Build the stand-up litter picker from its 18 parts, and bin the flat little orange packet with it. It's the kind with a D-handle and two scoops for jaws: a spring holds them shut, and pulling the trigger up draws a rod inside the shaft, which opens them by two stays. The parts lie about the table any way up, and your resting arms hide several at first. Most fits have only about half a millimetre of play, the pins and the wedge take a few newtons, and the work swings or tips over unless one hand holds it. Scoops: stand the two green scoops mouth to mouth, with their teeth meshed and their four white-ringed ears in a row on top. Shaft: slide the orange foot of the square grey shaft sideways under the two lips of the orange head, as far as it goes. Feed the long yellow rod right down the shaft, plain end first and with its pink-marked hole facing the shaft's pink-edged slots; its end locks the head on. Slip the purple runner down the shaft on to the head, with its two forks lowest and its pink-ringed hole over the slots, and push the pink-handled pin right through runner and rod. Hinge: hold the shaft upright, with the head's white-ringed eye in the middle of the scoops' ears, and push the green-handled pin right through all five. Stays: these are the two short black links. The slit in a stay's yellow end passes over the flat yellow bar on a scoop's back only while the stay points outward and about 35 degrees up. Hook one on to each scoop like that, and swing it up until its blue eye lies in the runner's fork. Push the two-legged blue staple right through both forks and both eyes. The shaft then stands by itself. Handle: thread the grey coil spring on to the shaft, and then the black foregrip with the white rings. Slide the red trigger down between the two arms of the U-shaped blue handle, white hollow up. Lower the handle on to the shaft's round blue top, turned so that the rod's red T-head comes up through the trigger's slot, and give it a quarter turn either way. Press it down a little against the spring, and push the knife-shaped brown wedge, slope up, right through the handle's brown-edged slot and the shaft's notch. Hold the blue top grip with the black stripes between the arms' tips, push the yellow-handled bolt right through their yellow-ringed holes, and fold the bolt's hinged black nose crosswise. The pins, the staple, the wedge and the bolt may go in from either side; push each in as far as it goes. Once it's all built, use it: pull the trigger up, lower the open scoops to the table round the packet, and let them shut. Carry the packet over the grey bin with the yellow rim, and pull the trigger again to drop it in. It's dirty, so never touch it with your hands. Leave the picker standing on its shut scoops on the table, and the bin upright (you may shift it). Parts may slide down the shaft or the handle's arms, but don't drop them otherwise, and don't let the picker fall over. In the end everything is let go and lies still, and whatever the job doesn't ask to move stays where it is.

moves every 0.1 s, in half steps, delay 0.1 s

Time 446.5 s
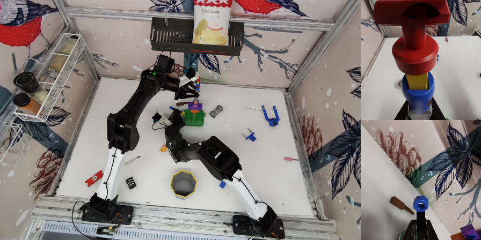C558 R499713398509504600554416498008 L523678397592539492491500400018

R507510499499500493492
R507510499
R506510497
R506508497
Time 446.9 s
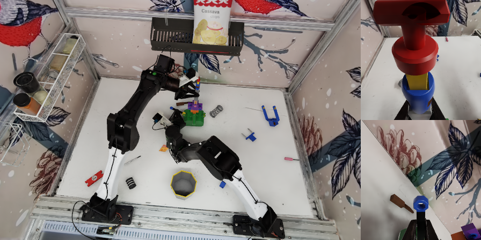C558 R499714398509504599553415498008 L523678397592539492491500400018

R504508499
R504508499
R504508499
R504508499
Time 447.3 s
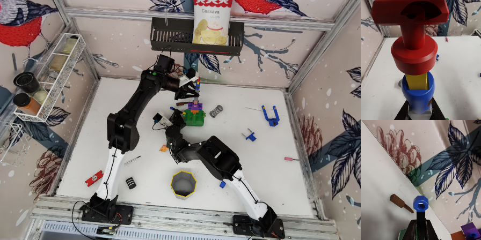C558 R499714398509504600553415498008 L523678397592539492491500400018

R504508499
R503508500
R503508500
R503506500
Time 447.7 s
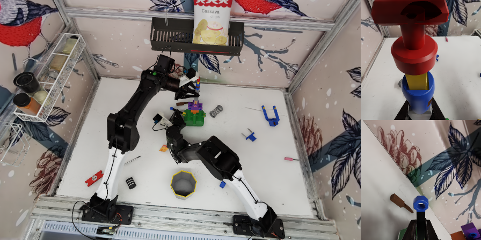C558 R499714398509504600552415499008 L523678397592539492491500400018

R504506501
R503506500
R503506500
R503506500
R503506500
R501506501
R501506501
R501504501
R500504500
hold
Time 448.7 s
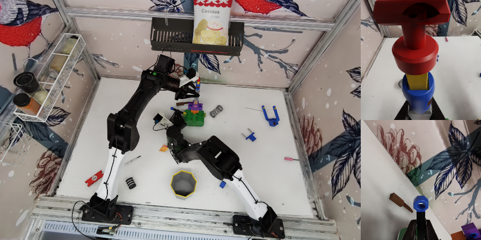C558 R500714398509504600552415498008 L523678396592539491491500400018

R499504499
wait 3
R500500500501500513492
R503496500502500526492
R507492499503500541492
R511488497503500550492
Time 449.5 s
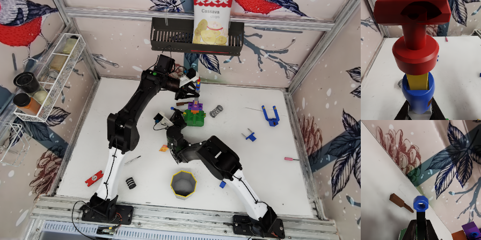C558 R500714398509503600558419497008 L523678396592539491491500400018

R514486497503500552492
R514488497502498554492
R516488499500498555492
R517488498502498557492
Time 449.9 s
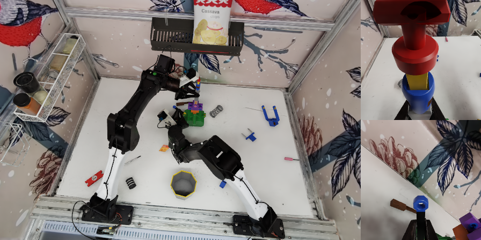C558 R502712397509502600576436495008 L523678396592539491491500400018

R518488499502498557492
R518488499500498555492
R518488499502498554492
R520490500502498554492
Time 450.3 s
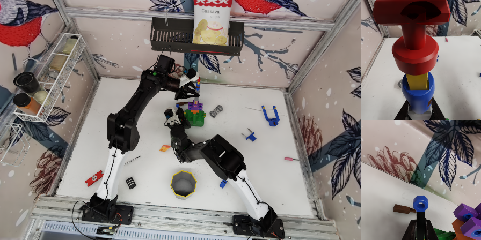C558 R505710397508503600591458494008 L523678396592539491491500400018

R520490500502498554492
R520490500502498554492
R521492499502498554492
R521492499502498554492
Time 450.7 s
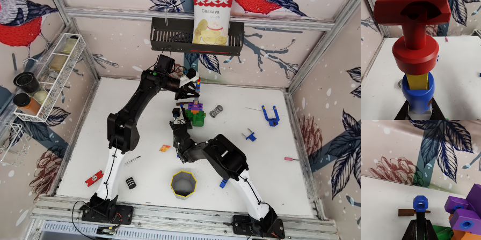C558 R507710397507502600598483494008 L523678396592539491491500400018

R523494500503498555492
R523496500502498554492
R520496500500498550492
R518498499501498544492
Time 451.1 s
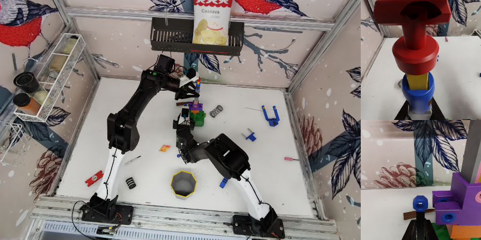C558 R510709397506502600599510494008 L523678396592539491491500400018

R514496500501498530492
R508496500500498517492
R506496500498498507493
R504494501
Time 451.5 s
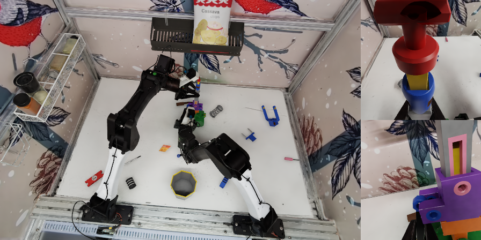C558 R511710397506501600597522494008 L523678396592539491491500400018

R504494501
R503494500
R503496500
R501496501
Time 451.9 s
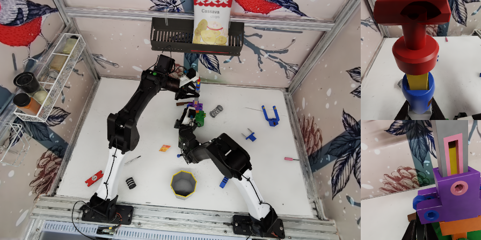C558 R512710397505502600597523495008 L523678396592539491491500400018

R501496501
R501496501
R501496501
R501496501
